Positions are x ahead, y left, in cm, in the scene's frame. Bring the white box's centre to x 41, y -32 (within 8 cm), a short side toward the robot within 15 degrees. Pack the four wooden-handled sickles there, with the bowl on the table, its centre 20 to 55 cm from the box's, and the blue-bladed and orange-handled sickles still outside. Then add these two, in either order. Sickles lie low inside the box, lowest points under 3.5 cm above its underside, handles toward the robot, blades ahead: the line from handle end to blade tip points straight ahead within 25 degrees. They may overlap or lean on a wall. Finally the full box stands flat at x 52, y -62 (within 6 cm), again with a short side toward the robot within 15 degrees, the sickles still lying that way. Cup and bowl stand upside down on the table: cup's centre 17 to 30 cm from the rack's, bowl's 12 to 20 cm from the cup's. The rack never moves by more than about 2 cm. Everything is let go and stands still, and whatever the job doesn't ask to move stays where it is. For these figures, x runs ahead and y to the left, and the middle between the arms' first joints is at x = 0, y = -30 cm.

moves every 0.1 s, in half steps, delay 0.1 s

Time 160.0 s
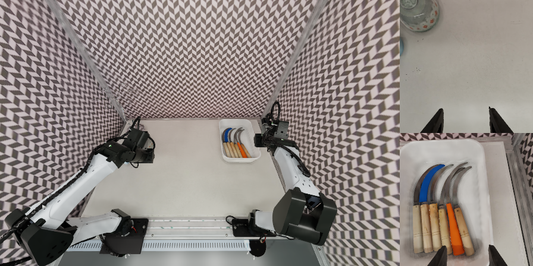C551 R583648362503572569600498498039 L435648335500589546600500499046

hold
hold
hold
hold
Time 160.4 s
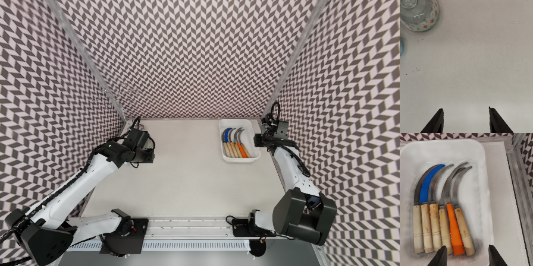C551 R583648362502572569600498498039 L435648335500589546600500499046

hold
hold
hold
hold
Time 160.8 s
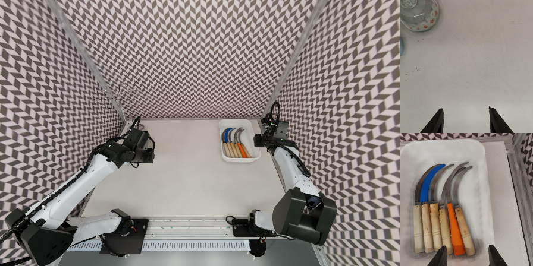C551 R583648362502572569600499498039 L435648335500589546600500499046

done
